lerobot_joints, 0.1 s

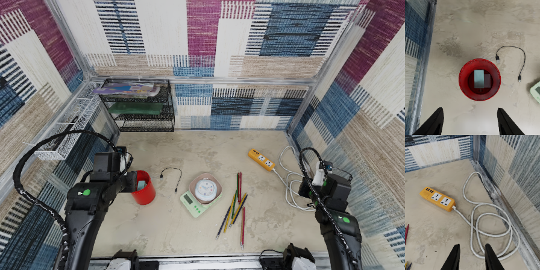R joints -18 43 46 -36 1 1, 257 -394 236, 79 -29 -55, -34 -94 0, 29. L joints -2 60 75 -67 -7 1, 258 318 275, 61 10 -79, 3 -99 -10, 58. Camera -70 57 872, 67 -4 -74, -3 -100 2
{"right_j1.pos": -17.9, "right_j2.pos": 42.5, "right_j3.pos": 46.3, "right_j4.pos": -36.3, "right_j5.pos": 1.1, "right_j6.pos": 1.3, "right_grip.pos": 31, "left_j1.pos": -1.8, "left_j2.pos": 59.6, "left_j3.pos": 74.8, "left_j4.pos": -67.0, "left_j5.pos": -6.7, "left_j6.pos": 0.8, "left_grip.pos": 64}

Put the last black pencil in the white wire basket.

{"right_j1.pos": -17.9, "right_j2.pos": 42.5, "right_j3.pos": 46.3, "right_j4.pos": -36.3, "right_j5.pos": 1.1, "right_j6.pos": 1.3, "right_grip.pos": 32, "left_j1.pos": -2.6, "left_j2.pos": 56.5, "left_j3.pos": 70.7, "left_j4.pos": -62.8, "left_j5.pos": -2.0, "left_j6.pos": -2.2, "left_grip.pos": 65}
